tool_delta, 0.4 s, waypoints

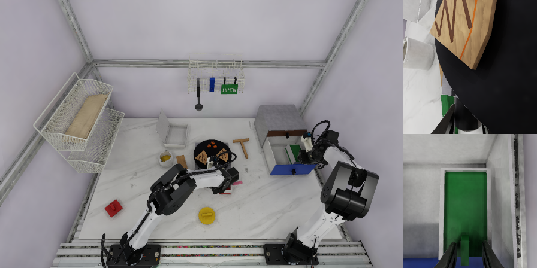R 515 806 531, 1 88 48, 100 -2 3, 31. L -5 863 459, -50 64 58, 79 62 0, 27. Camera 890, 1 76 65, 100 -1 0

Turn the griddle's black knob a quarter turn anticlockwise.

R518497457502499500501 L501501499476500483495
